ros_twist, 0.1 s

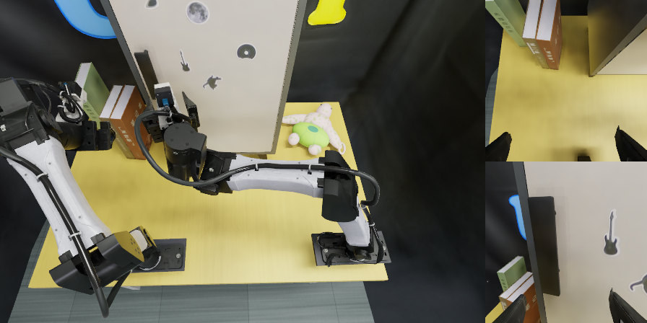R 276 196 506, 97 25 8, 25 -97 -2, 73. L 234 391 437, 61 -1 -80, -2 -100 0, 90. Camera -167 39 963, 51 -2 -86, -4 -100 0

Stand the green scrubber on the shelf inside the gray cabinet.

right_twist: {linear: {x: 0.005, y: -0.001, z: 0.008}, angular: {x: 0.02, y: -0.03, z: -0.02}}
right_gripper: {position: 0.073}
left_twist: {linear: {x: 0.000, y: 0.000, z: 0.000}, angular: {x: 0.00, y: 0.00, z: 0.00}}
left_gripper: {position: 0.091}
